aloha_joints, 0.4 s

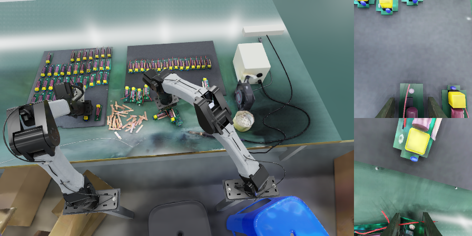R joints 40 145 126 -67 9 22, 403 -8 16, 15 -8 -99, 30 -95 12, 29. L joints 13 110 58 -8 7 11, 427 383 19, 52 -1 -85, 0 -100 1, 43. Camera -134 -18 870, 48 -3 -87, -8 -100 -1
[0.220, 1.912, 1.018, -0.137, 0.122, 0.184, 0.46, 0.697, 2.536, 2.192, -1.166, 0.163, 0.377, 0.32]

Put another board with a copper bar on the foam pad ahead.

[0.178, 1.733, 1.060, -0.345, 0.123, 0.144, 0.54, 0.673, 2.526, 2.463, -1.412, 0.166, 0.359, 0.20]
